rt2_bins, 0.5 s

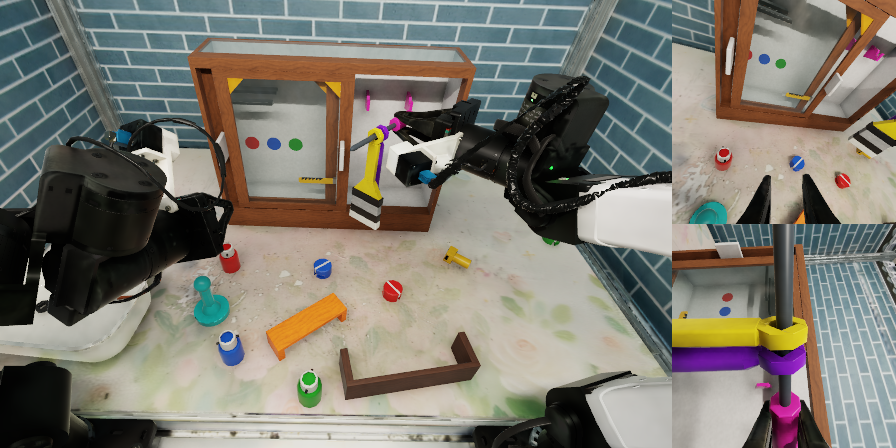R 337 -109 300, 64 77 -1, 3 -2 100, 18. L 214 133 234, 89 -27 -37, -13 -92 37, 25. Camera -118 -12 522, 74 -2 -68, 1 -100 3

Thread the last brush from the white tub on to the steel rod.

0 128 128 128 128 128 128 245 117 175 114 115 174 181 191
